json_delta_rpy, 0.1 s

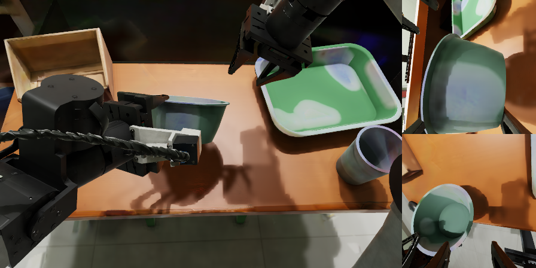R 349 -96 205, -4 39 -92, -20 -91 -37, 50. L 287 41 162, 63 -56 -54, -67 -3 -74, 75. Camera 59 -2 562, 45 -4 -89, -3 -100 3

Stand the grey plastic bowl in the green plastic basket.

{"right": {"position": {"x": -0.1, "y": -0.3, "z": -0.5}, "rotation": {"roll": 0.0, "pitch": -0.1, "yaw": 0.0}, "grip": 0.54}, "left": {"position": {"x": 0.1, "y": -2.0, "z": 0.7}, "rotation": {"roll": 1.5, "pitch": -4.2, "yaw": -0.6}, "grip": 0.69}}
